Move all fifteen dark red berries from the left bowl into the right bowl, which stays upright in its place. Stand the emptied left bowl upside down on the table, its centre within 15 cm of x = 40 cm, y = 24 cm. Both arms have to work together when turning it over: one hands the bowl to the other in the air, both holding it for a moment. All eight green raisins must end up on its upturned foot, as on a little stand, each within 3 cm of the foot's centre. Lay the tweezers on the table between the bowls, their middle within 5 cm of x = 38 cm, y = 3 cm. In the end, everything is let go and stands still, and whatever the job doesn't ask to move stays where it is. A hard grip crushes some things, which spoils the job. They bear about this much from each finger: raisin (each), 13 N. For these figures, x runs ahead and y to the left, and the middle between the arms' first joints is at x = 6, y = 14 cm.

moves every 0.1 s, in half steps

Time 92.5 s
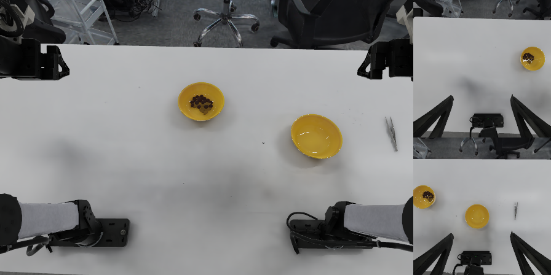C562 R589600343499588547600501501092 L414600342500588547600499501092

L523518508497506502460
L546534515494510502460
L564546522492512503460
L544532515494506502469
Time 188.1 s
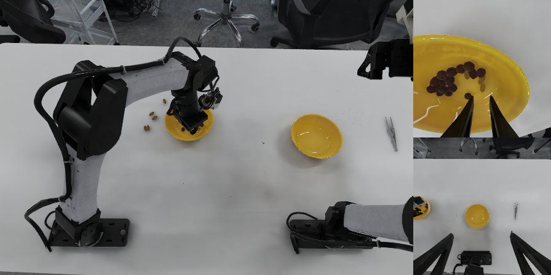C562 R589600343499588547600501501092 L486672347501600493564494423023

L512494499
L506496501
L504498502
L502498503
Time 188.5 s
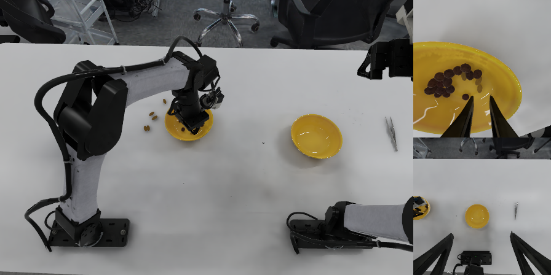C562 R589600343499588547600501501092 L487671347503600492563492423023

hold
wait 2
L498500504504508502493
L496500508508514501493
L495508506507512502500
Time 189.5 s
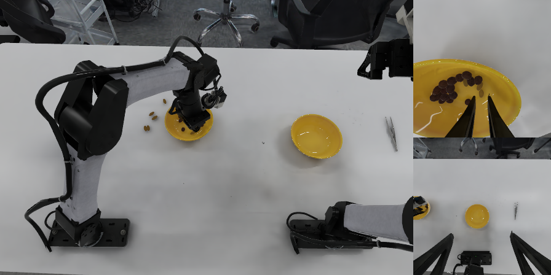C562 R589600343499588547600501501092 L489672349505600495558493419017

L486532491496502508500
L484530489494500509500
L483526488494500509500
L483522488496500508500
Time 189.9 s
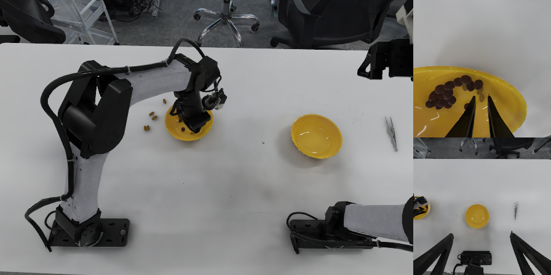C562 R589600343499588547600501501092 L489674349505600494558493419017

L484516489496500508500
L484516489496500508500
L484516489496500508500
L484514489498500507500
L487512490498500507500
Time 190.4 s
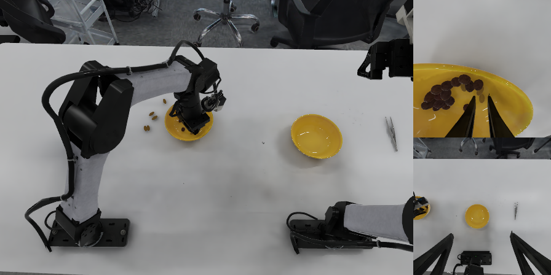C562 R589600343499588547600501501092 L488675349503600494558493419017

L492506493
L498502497
hold
hold
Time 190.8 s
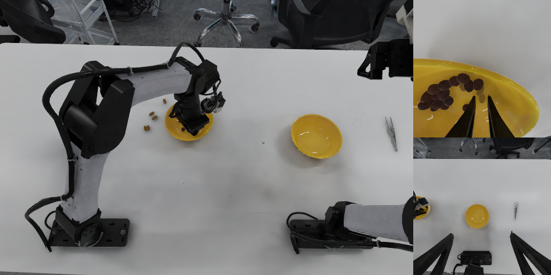C562 R589600343499588547600501501092 L487676348502600493558494419017

hold
hold
L500500500500500500492
L500500500500500500492
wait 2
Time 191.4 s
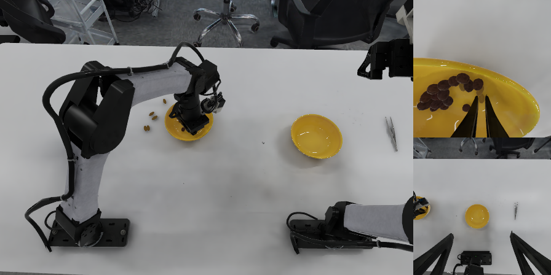C562 R589600343499588547600501501092 L487676348501600493558494419009

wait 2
L505466506508500494500
L510430513515500486500
L513398518523500480500
L519368526529500476500
L516394521526500481500
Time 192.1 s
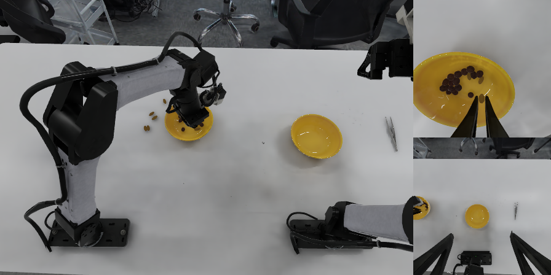C562 R589600343499588547600501501092 L488667349507600500558496419009

L511432514516500488500
L506464508508500494500
L506470508508500494500
L506470508508500494500
L505470506506500495500
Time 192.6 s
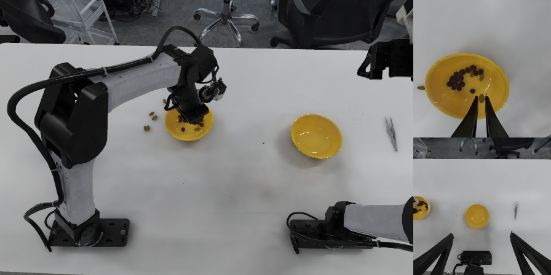C562 R589600343499588547600501501092 L489662350510599504558498419009

L505470506506500495500
L506474508506500495500
L506480508505500496500
L505488506
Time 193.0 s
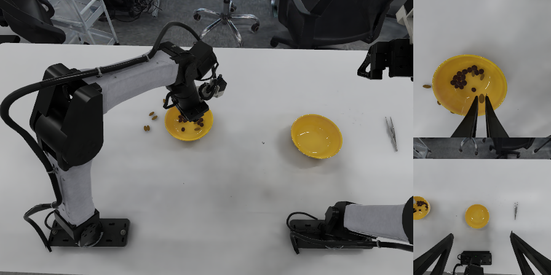C562 R589600343499588547600501501092 L489660351512599507558499418009

L504494505
hold
hold
hold
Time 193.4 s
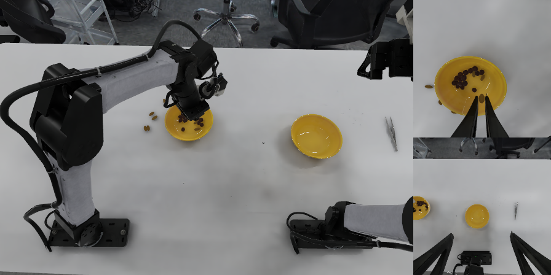C562 R589600343499588547600501501092 L490659351512599507558499418009

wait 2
L487500510499484498500
L474500519497470500500
L463500527496456498500
L455500536496446498500
